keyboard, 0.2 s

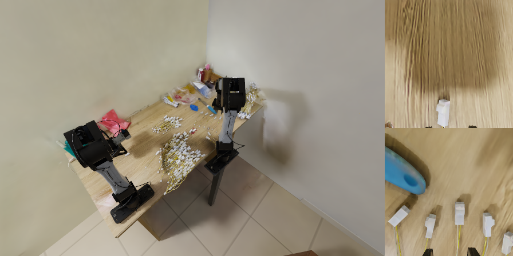R 184 763 822, 6 99 14, 92 0 -38, 28. L -383 772 517, 39 87 30, 67 -5 -74, 29. Camera 829, 0 75 66, 100 0 0

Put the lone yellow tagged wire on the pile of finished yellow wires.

R> r1 w1 x1 L> a4 s4 l1 x1
